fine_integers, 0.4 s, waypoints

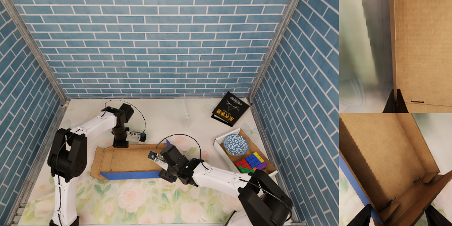R 267 -59 72, 51 32 -80, 83 -44 35, 73. L 385 153 34, 0 1 -100, -100 -3 0, 3. Camera -119 -62 895, 64 -1 -77, -1 -100 0
26661,-5902,7177,24650,16498,9835,7305,38468,15274,3426,-22501,21794,40,258

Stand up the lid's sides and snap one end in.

25195,-5261,4768,23000,21987,7423,6748,37576,15744,582,-22529,22147,1150,0
